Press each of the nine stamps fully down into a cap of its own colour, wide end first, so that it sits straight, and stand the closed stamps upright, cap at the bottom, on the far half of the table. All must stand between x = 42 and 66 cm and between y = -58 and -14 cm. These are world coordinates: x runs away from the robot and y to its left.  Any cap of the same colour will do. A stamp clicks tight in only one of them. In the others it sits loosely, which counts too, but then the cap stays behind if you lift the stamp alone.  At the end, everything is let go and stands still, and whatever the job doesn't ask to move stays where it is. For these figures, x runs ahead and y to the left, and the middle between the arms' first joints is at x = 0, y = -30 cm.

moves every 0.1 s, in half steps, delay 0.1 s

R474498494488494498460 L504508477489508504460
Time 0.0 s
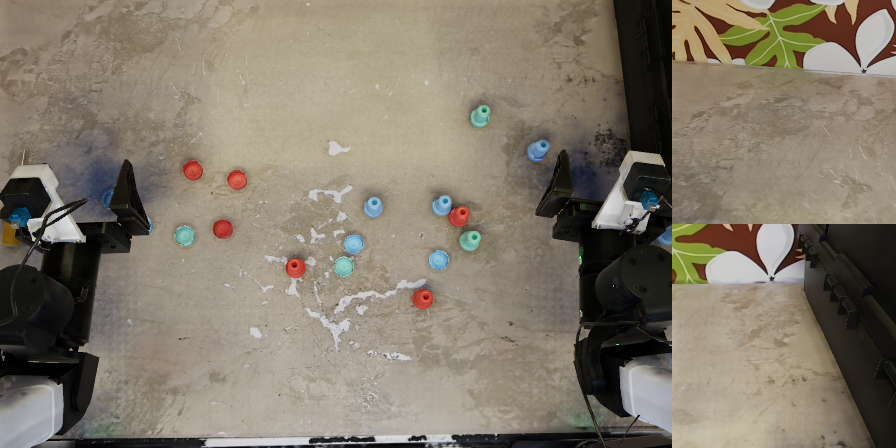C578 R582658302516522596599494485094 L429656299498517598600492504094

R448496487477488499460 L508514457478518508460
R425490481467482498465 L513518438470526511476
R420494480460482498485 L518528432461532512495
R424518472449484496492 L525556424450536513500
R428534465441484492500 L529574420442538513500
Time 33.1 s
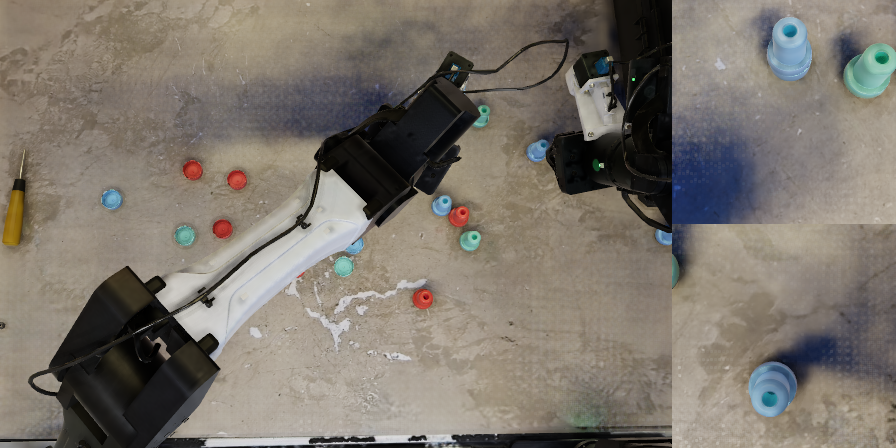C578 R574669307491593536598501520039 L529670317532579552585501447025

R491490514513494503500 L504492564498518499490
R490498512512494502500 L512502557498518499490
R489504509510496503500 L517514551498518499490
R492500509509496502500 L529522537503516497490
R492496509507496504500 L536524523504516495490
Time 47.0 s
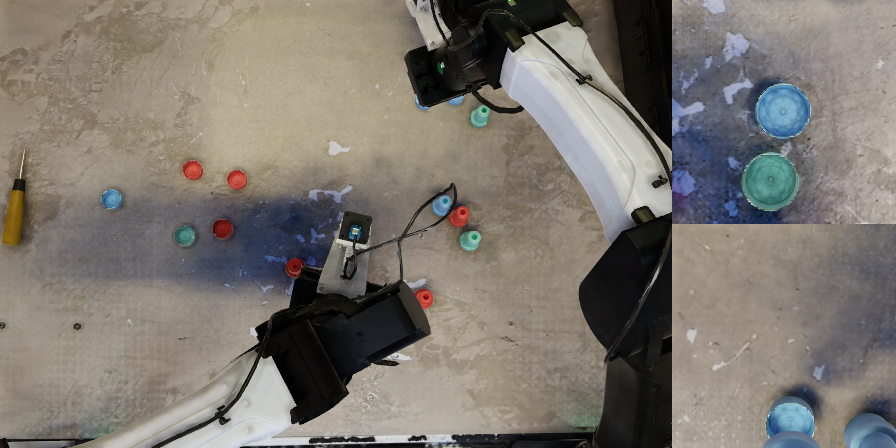C578 R533670332489597524593502536016 L504676268510587549598501478049

L493492502
L496492502
L496492502
L496492502
L496492502
L496492502
L496492502
L499492502
L502492501
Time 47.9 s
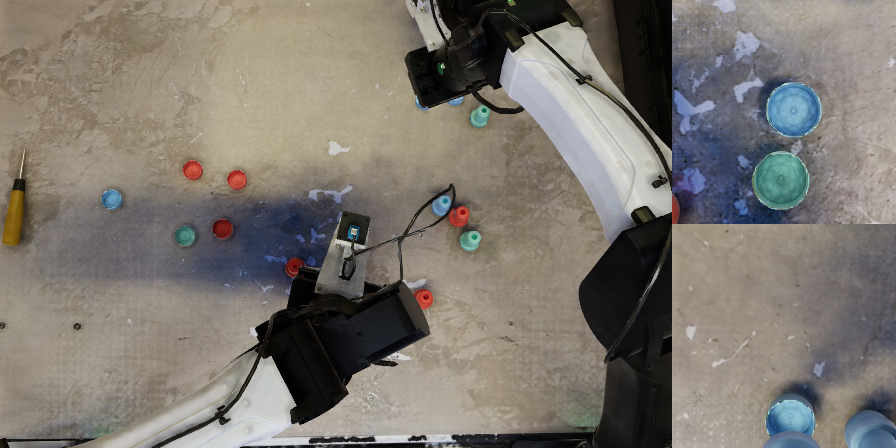C578 R533670332489597523593502536016 L503676268509586550598503479049

L502492501
L502492501
L502492501
L502492501
R500508503 L504508514
R500518503 L505524528
R500526503 L508536533
R500532500498500499490 L513544532
R502538494 L515538523
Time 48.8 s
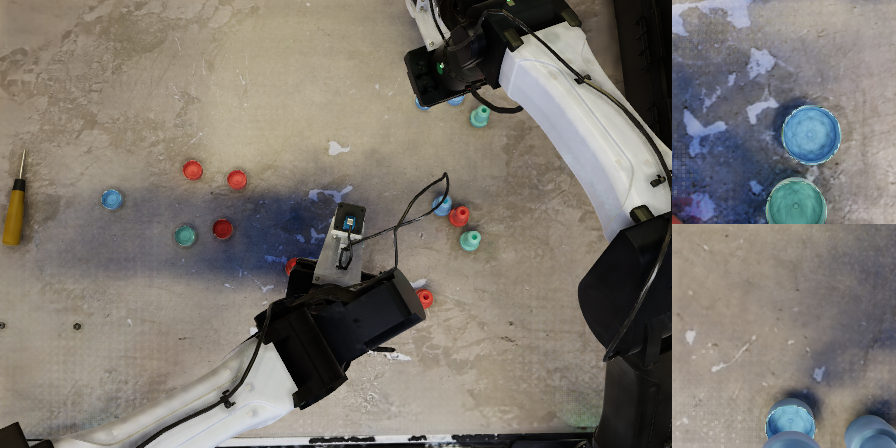C578 R533670332489597523593502536016 L502679272507586550598504481049

R505540491496500499490 L517530517501504496500
R505540488494500498490 L517520511500504494500
R505536491 L513516506500504494500
R502536494 L510512501498504496500
R502538494 L508512499
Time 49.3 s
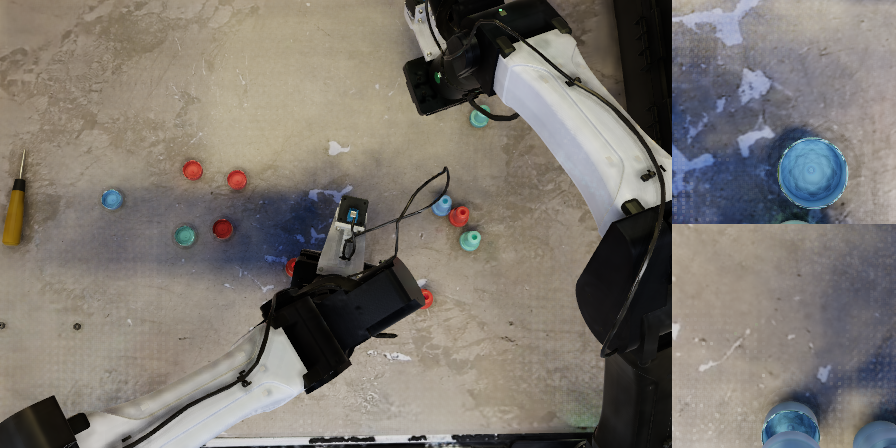C578 R533676331490597521593502536016 L503682275507586551598503480049

R500528500 L507512498
R500526503502500501490 L505512497
R500524506 L505514497
R499524507503500503490 L505514497
R498522509504500501490 L507514495
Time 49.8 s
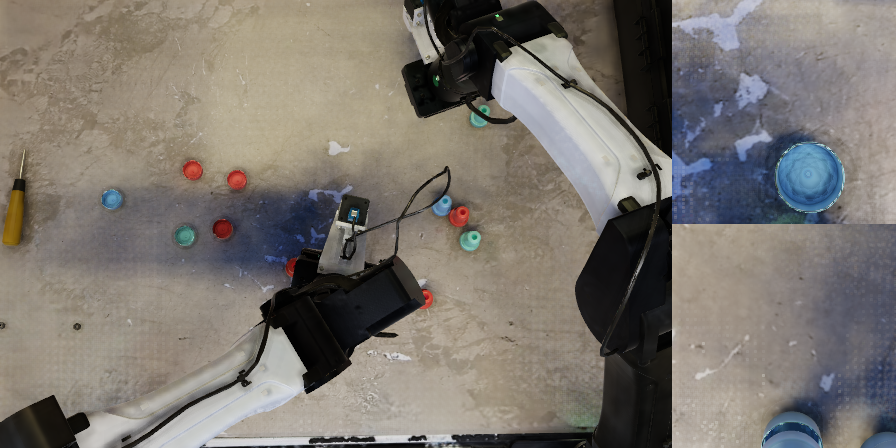C578 R533677332489597522593502536016 L503682275508585552598503480049

R498520509 L505514497
R498518509506500502490 L505514497
R498516509506500502490 L505514497
R499516504506500502490 L507514495
R503516497506500502490 L507514495
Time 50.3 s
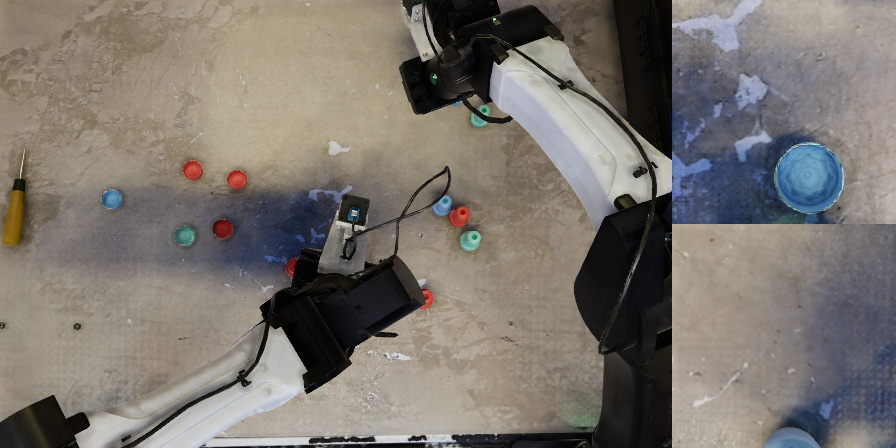C578 R532678334488596526593502536016 L504682275508585552598503480049

R505522491507500504490 L504512495
R505526488507500504490 L504510495
R508532481507500504490 L504510495
R512542471 L504510495
R517550462 L504510495
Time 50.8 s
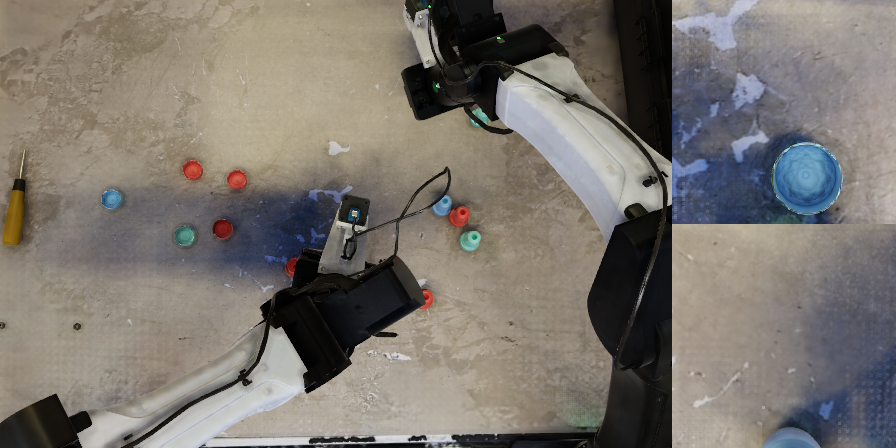C578 R532678333486593533593502537016 L504682275508585551598503480049

R519558453491500498490 L504510495
R521564447485500496490 L503508497
R520564449481500494490 L503506497
R522568443478500492490
R525574440474500491490
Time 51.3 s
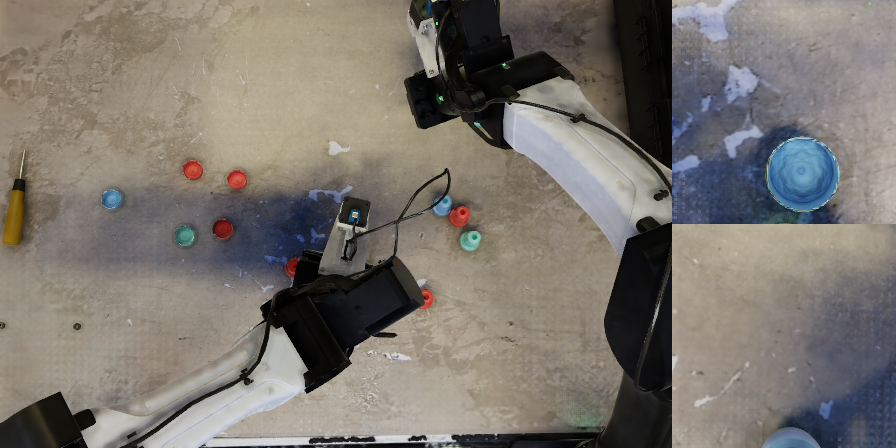C578 R532678333483590539593501537016 L504684275509586550598502479049

R526578435471500491490
R527582431469500490490
R529586428468500488490
R531588426466500487490
R529590425463500487490
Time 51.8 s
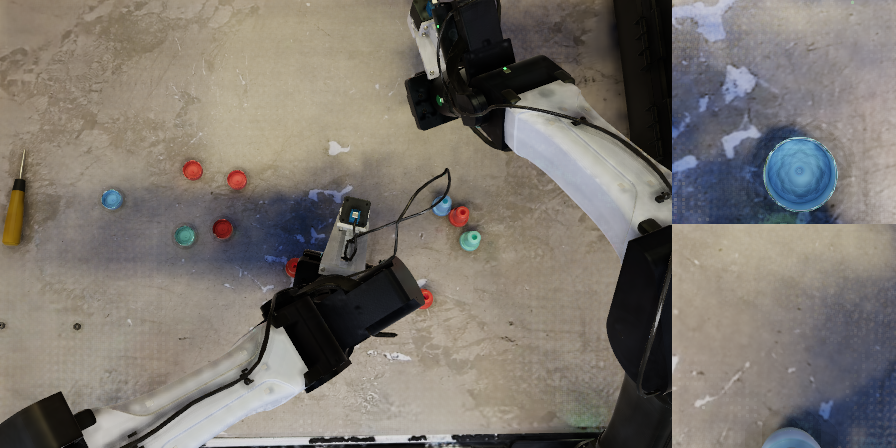C578 R532678333483590540593501537016 L504684275509586550598502479049

R529588425463500487490
R529588425463500487490
R531588426463500487490
R529588425463500487490
R529588425463500487490
R531588426463500487490
R531588426463500487490
R524566444474500491490 L500500500500500500467
R515542463482500493490 L500500500500500500467
R515542463482500493490 L500500500500500500483
R508520481490500497490 L500500500500500500492
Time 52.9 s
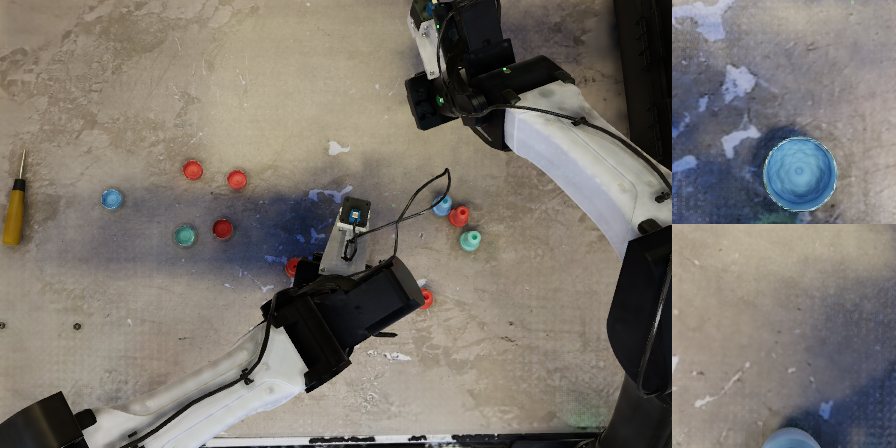C578 R532678333483590540593501537016 L504684275509586550598502479025

R500496497498500499490 L500500500500500500492
R500498497 L500500500500500500492
R500498497500500500514
R498500499500500500512
R500500500500500500510
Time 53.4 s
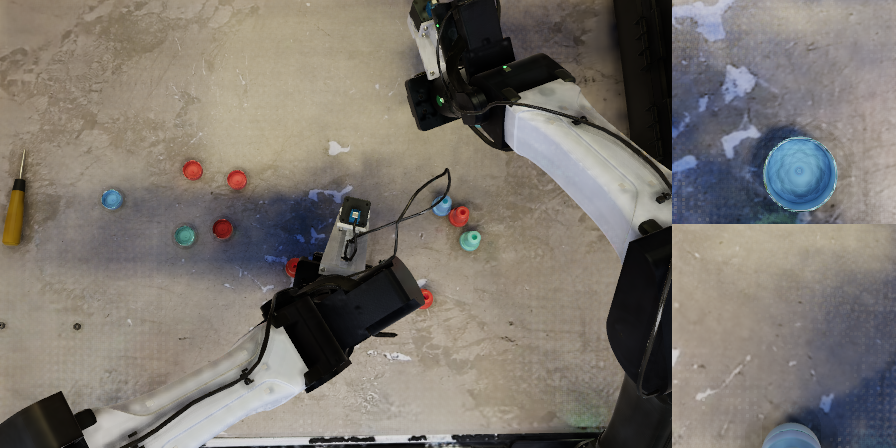C578 R533678332483590539593501537023 L504684275509586550598502479025

hold
hold
hold
R500470500
R501442498
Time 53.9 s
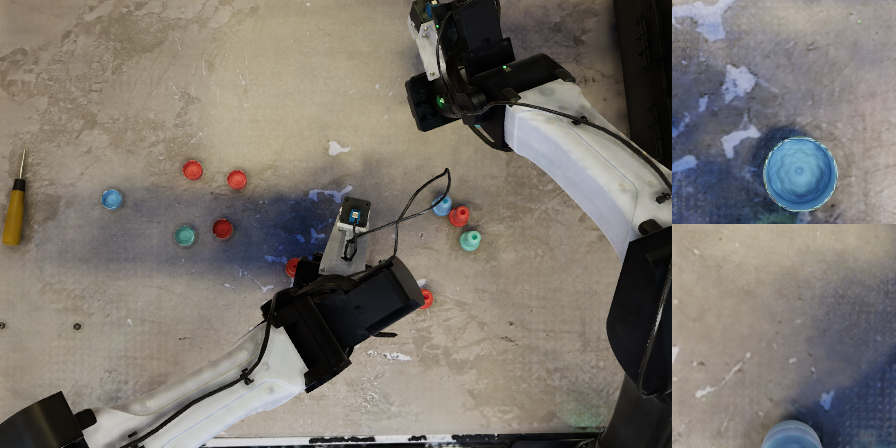C578 R533678332483591539593501537028 L504684275509586550598502479025

R509412477502498501512 L500470500
R517392452504498501512 L499440502
R526404425506496502507 L506422521500504500490
R531428411506496502500 L514406543503508497490
R533464405504494501500 L516402558504512495490
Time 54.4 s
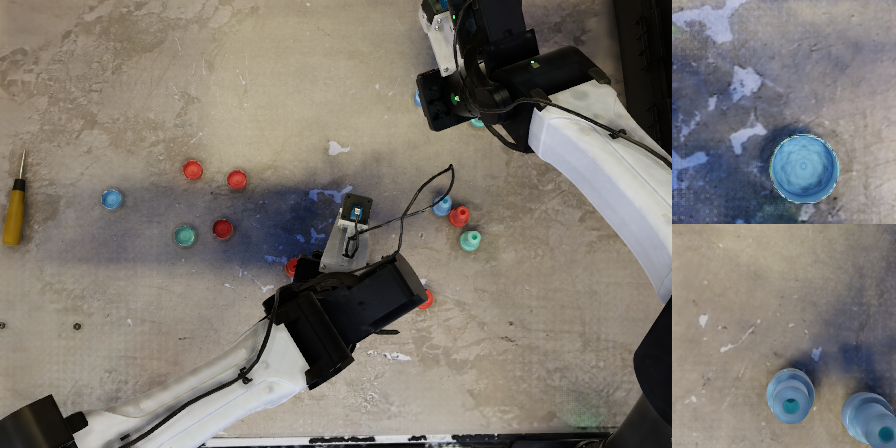C578 R535666326483590539593501537040 L504680276508587549597503478025

R529486410502494501500 L514426567503516497490
R527490415506494502500 L517450572501522498490
R525478424510494503500 L521472578500524500490
R514472452513494506500 L519490552497520503490
R512470455515492504500 L521496552497520503490
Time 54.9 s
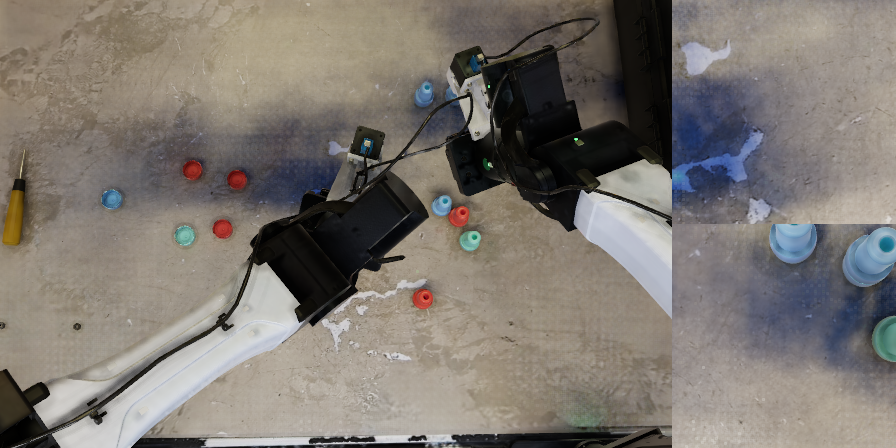C578 R542665306484592536593501537040 L507670291514586550596501471025

R514478446513492506500 L525490560499522502490
R522486424510492503500 L532482580501524498490
R514482446510492503500 L521482562501518498490
R512480452512492505500 L518486560500518500490
R514486446509492505500 L522488561497520500490
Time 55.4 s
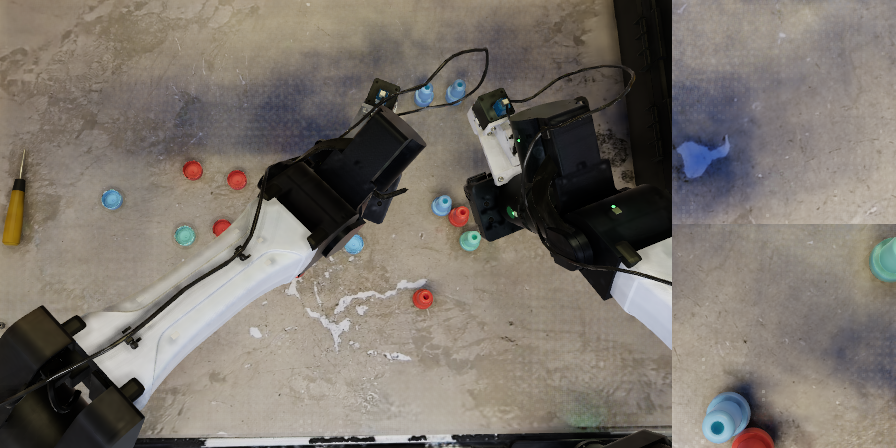C578 R547663295483590539592501538040 L509671305518586547593502462025

R519492427507492504500 L529490577497522500490
R516490432507492504500 L525486582498522499490
R512494439507492504500 L522482579500522500490
R512504442503492503500 L525478576500524500490
R508506457502492501500 L524480546500520500490
